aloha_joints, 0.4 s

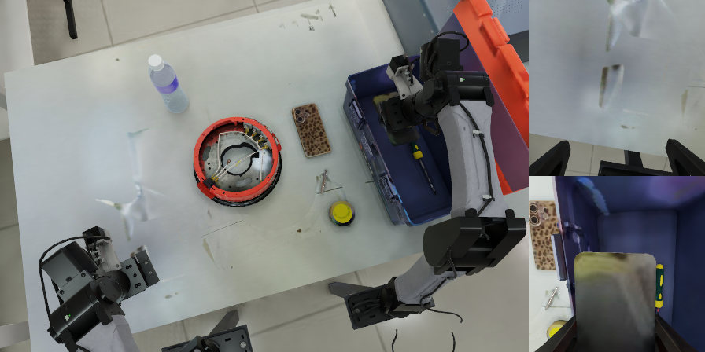R joints -16 109 108 -74 -4 -16, 403 -330 179, 25 1 -97, 1 -100 -1, 64. L joints 26 70 65 -70 5 14, 219 326 162, 24 4 -97, 20 -98 1, 89. Camera 153 49 949, 24 -7 -97, -26 -97 0
[0.453, 1.228, 1.129, -1.225, 0.080, 0.244, 0.97, -0.276, 1.911, 1.892, -1.300, -0.069, -0.283, 0.70]

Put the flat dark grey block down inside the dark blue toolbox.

[0.453, 1.228, 1.129, -1.225, 0.080, 0.244, 0.98, -0.334, 2.018, 1.926, -1.139, -0.116, -0.375, 0.25]
